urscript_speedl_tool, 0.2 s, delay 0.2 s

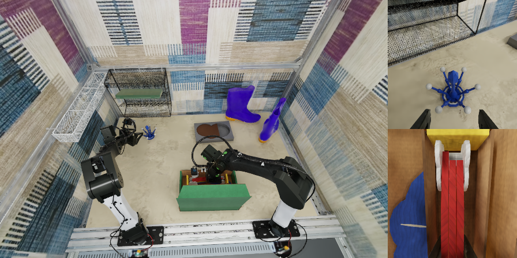R 67 825 334, -30 95 -1, -4 0 100, 17. L -333 749 590, 42 42 80, 88 0 -47, 50. Camera 878, -1 77 63, 100 1 0

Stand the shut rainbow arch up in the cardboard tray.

speedl(in_tool([0.022, -0.004, -0.067, -0.04, -0.01, -0.02]), a=5) # right
rq_move(166) # right
speedl(in_tool([-0.010, 0.002, 0.001, -0.01, -0.01, -0.01]), a=5) # left
rq_move(117) # left
